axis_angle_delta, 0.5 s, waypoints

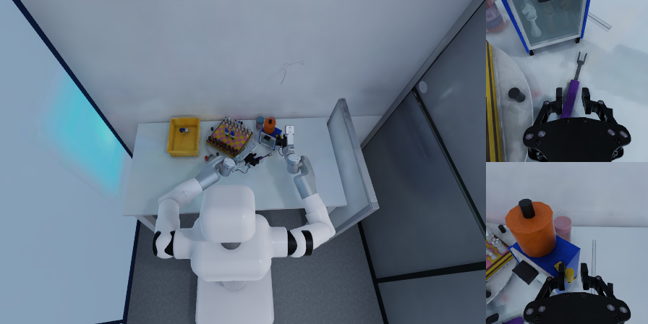R 625 -259 152, 90 9 -42, 10 -99 0, 22. L 554 -121 47, 55 -63 -54, -75 -66 0, 27. Camera -175 -29 1339, 47 -1 -88, 0 -100 1

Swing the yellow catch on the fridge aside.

right position: -2.0 0.3 1.5; rotation: -0.07 -0.39 0.92 0.5; gripper: 3.0
left position: 0.8 -1.0 -3.0; rotation: 0.10 0.02 0.99 2.7; gripper: 2.8
